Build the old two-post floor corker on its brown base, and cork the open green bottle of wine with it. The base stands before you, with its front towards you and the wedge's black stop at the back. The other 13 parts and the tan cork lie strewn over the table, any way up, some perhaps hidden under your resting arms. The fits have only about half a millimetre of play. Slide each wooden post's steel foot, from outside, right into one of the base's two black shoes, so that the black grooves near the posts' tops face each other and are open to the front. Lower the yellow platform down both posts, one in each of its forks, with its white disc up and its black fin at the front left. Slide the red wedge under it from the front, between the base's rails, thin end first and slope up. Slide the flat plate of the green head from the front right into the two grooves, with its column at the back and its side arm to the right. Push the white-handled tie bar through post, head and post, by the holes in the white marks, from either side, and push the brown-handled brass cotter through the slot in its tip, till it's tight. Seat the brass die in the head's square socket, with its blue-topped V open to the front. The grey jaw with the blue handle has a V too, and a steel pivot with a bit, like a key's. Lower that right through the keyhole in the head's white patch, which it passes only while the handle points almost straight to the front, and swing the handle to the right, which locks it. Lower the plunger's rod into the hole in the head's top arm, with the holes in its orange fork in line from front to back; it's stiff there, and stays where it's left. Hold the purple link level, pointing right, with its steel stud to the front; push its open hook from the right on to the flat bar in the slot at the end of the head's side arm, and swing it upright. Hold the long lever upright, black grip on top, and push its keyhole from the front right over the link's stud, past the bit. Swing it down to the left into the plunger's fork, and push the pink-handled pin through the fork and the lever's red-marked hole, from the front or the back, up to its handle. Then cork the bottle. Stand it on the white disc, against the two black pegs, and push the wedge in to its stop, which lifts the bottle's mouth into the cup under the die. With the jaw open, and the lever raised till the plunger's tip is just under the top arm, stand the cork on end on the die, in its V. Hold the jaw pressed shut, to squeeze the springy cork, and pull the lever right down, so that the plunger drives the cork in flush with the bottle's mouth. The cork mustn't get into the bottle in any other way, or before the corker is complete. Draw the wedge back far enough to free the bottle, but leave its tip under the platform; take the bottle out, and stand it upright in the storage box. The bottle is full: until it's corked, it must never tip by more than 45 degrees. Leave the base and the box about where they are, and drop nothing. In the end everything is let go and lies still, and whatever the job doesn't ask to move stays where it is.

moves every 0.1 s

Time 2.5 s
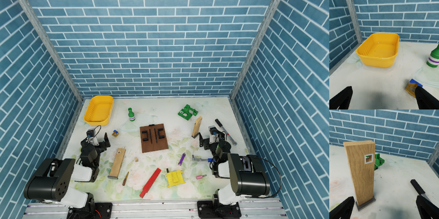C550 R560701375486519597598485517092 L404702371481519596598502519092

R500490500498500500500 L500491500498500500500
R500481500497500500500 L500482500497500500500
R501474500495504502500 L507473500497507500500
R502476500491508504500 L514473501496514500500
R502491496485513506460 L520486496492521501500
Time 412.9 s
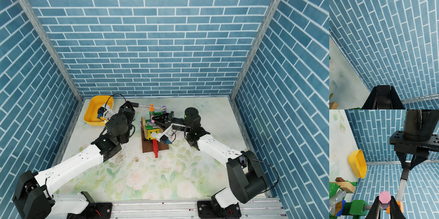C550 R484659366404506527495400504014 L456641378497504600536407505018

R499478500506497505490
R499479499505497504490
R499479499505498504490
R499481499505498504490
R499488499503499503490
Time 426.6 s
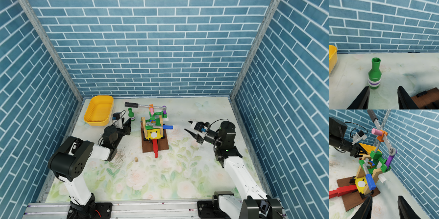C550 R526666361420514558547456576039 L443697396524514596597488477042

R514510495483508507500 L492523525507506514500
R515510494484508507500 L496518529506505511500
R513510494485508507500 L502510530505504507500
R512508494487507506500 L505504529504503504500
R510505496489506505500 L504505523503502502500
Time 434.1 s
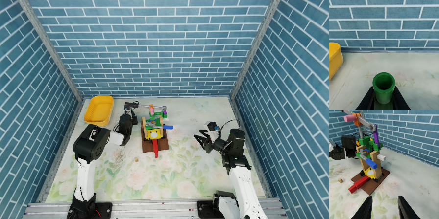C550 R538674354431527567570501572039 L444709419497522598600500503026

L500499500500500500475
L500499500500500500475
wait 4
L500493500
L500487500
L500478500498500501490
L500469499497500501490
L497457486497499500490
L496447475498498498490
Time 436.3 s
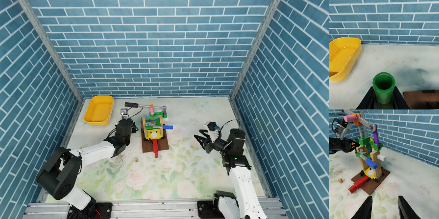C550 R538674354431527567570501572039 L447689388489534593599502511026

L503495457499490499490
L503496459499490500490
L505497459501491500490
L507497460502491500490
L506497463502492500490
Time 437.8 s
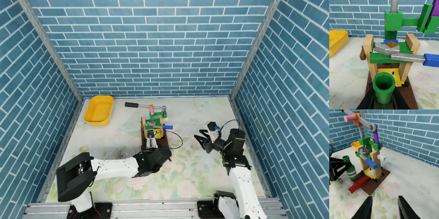C550 R538674354431527567570501572039 L483690360490528595599500511026

L512508507505496499490
L509507509505496498490
L507502507505497498490
L502499508505497499490
L498498508504496500490
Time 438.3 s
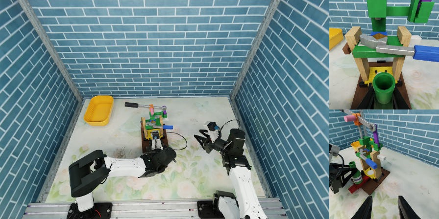C550 R538674354431527567570501572039 L488695362491526596599498510026

L495500509503496500490
L492502510503496501490
L492502510503496501490
L492503509502497501490
L492505507501497502490
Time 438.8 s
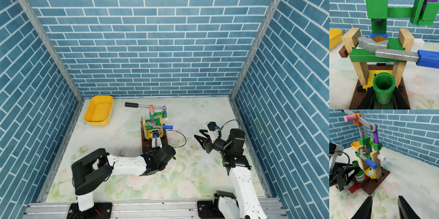C550 R538674354431527567570501572039 L487695365489524596599497512026

L493505505501498502490
L494504502
L494504501
L494504500
L493505500
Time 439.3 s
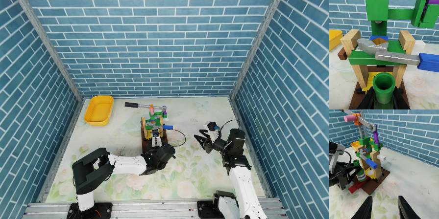C550 R538674354431527567570501572039 L487695366489523597599497512026

L493505500
L494505500
L495503500
L497502500
L498500500
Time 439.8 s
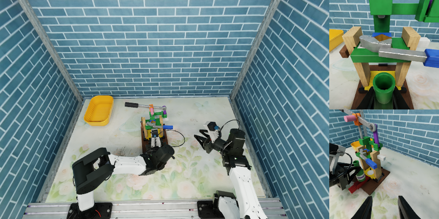C550 R538674354431527567570501572039 L486697366488524596599499513026

hold
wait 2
L498500503501498499490
L498501506
L498502508
L500502509
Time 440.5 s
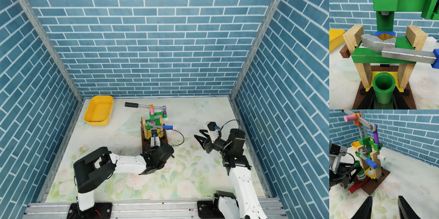C550 R538674354431527567570501572039 L484698368486524596599499515026

L502500507
L502500507
L502501507
L503501506
L504501504
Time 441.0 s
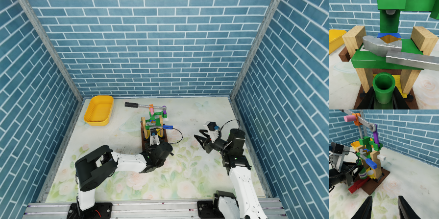C550 R538674354431527567570501572039 L483698370484522596599499517026

L505501501
L505501501
L505501501
L505501500
L504501500
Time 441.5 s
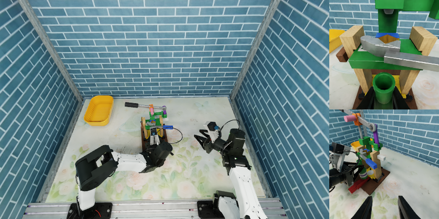C550 R538674354431527567570501572039 L484699371485523596599498516026

L503501500
L502500500
hold
hold
hold
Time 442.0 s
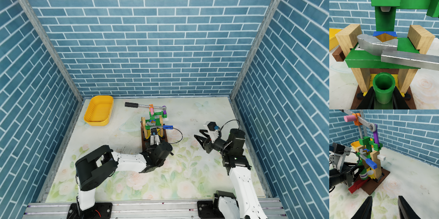C550 R538674354431527567570501572039 L484699371486523596599498514026

hold
L500499503
L501499505
L501499508
L501499510
L501498512
L501498514
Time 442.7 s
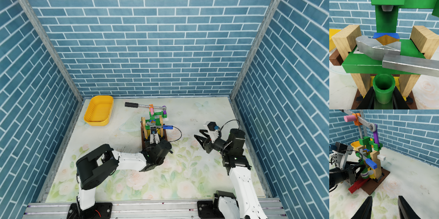C550 R538674354431527567570501572039 L483699373486523596599498515026

L501497515
L502498515
L503498511
L503498510
L503498510
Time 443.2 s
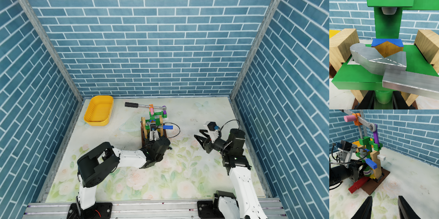C550 R538674354431527567570501572039 L483699377485523596599499515026

L503498510
L502498510
L501498510
L502498508
L503498506
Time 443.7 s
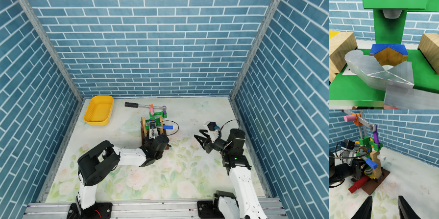C550 R538674354431527567570501572039 L482699380486524596599498515026

L503498503
L504498502
L504498502
L503498503
L503498502
L502498501
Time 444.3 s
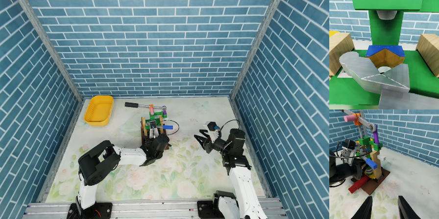C550 R538674354431527567570501572039 L483699381486524596599498515026

L501498501
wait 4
L499500501
L499501502
L499500503
L499500503501499500490
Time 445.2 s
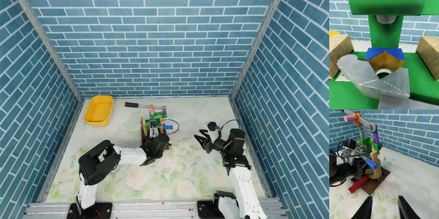C550 R538674354431527567570501572039 L483699381486523596599498515026

L500501502
L500502501
hold
hold
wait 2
L499501500500500500526
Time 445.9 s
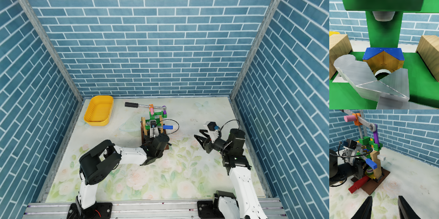C550 R538674354431527567570501572039 L483699382486523596599498515027

L499501500500500500526
L499501500500500500522
hold
hold
hold
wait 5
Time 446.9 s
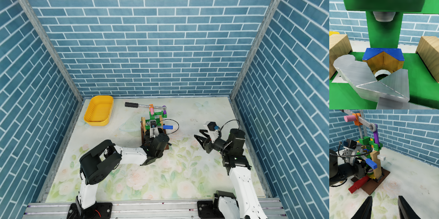C550 R538674354431527567570501572039 L483699382486523596599498515050

L500500495
L501499491
L502497488
L502495486
L503491481
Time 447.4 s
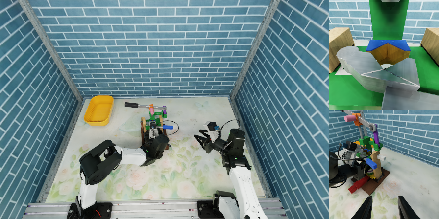C550 R538674354431527567570501572039 L482701380485524596599500515050

L504488477
L504485474
L503484473501499498500
L502480469
L500476465500497499500
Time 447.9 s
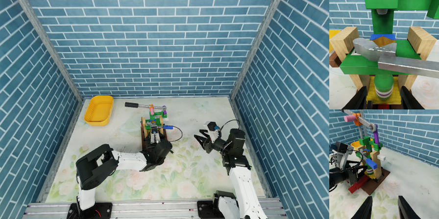C550 R538674354431527567570501572039 L485698371487524596599500514050

L501484461496498499488
L502495459492499499488
L501508460488499498492
L499516460486498498500
L498520458484498498500
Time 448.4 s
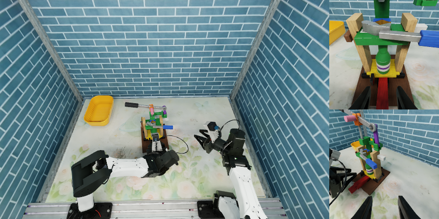C550 R538674354431527567570501572039 L487699357487534593599499514039

L499521456482499497500
L498516466486499498500
L498518468486499499500
L500518470487500500500
L503518470487500500500
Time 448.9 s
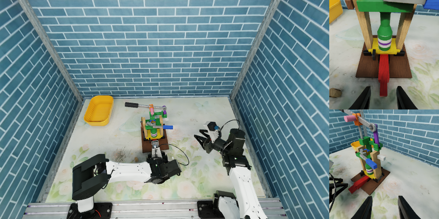C550 R538674354431527567570501572039 L488705346489549586599497514039

L504518471488501501500
L501514479491500501500
L498513489493500502500
L497512496495500502500
L498513499496500503500
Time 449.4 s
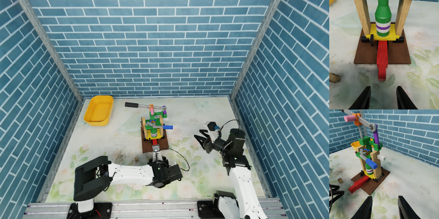C550 R538674354431527567570501572039 L490710341491557582599497513039

L498514499497500503500
L497514500497500503500
L496514501497500503500
L496513501497501503500
L496513500497501504500
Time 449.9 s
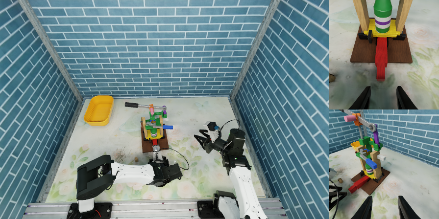C550 R538674354431527567570501572039 L490713342491558581599496514039

L496510499497501504500
L496507498498501504500
L496506497498501504500
L496505497498501505500
L495505497498501505500
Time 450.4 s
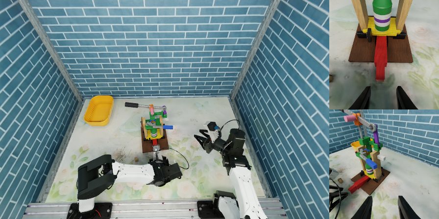C550 R538674354431527567570501572039 L490714342491559580599496514039

L495505497499501505500
L495504497499501504500
L496503497499501504500
L497502498
L499501498
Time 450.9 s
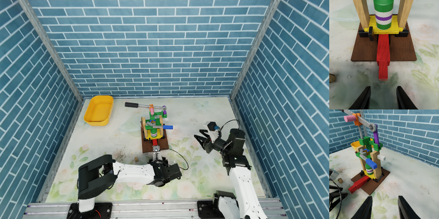C550 R538674354431527567570501572039 L489715342490560580599500513039

hold
hold
hold
L502504507
L503507513501501498500
L504509515
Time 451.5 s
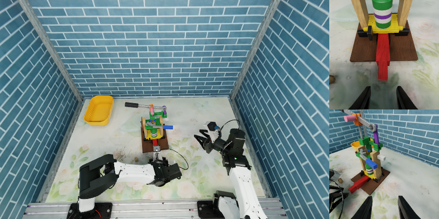C550 R538674354431527567570501572039 L488717343489560580599501512039

L502509515
L503507514
L502506511
L501505510
L502504508
